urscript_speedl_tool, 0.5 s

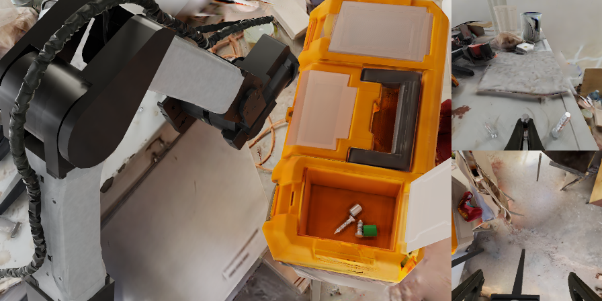R 446 399 100, 20 88 43, 91 0 -41, 93. L -208 668 468, -74 28 61, 63 1 77, 7. Camera 713, -14 88 45, 99 16 0

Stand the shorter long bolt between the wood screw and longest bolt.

speedl(in_tool([0.000, 0.000, 0.000, 0.00, 0.00, 0.00]), a=5) # right
rq_move(0) # right
speedl(in_tool([-0.006, 0.000, 0.001, 0.00, 0.00, -0.01]), a=5) # left
rq_move(255) # left
